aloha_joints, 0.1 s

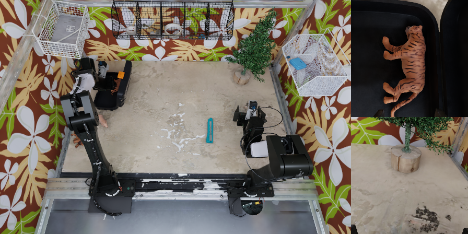R joints 2 85 11 62 12 -3, 355 -325 112, 96 -18 -22, -16 -98 10, 91. L joints 15 126 100 -36 21 12, 526 376 71, 49 -24 -84, -13 -97 20, 40. Camera -170 25 980, 48 0 -88, 0 -100 0
[0.260, 2.207, 1.746, -0.637, 0.366, 0.211, 0.44, 0.028, 1.480, 0.186, 1.078, 0.217, -0.056, 1.00]

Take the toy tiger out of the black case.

[0.226, 2.328, 1.890, -0.657, 0.336, 0.173, 0.42, 0.028, 1.480, 0.186, 1.078, 0.217, -0.056, 1.00]
